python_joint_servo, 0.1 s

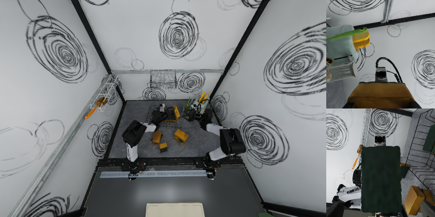R joints 2 89 39 50 -70 79, 341 -129 241, 29 96 0, 19 -6 -98, 92. L joints -35 108 53 65 22 -85, 390 -42 247, 55 -82 15, -22 3 97, 53. Camera -129 65 889, 64 -1 -77, -2 -100 0
right.servo_j([0.042, 1.553, 0.684, 0.871, -1.229, 1.371])
right.gripper.move(0.092)
left.servo_j([-0.608, 1.891, 0.922, 1.131, 0.379, -1.476])
left.gripper.move(0.053)

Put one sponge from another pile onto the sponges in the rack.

right.servo_j([0.056, 1.573, 0.684, 0.911, -1.231, 1.365])
left.servo_j([-0.594, 1.906, 0.908, 1.205, 0.397, -1.512])
left.gripper.move(0.019)
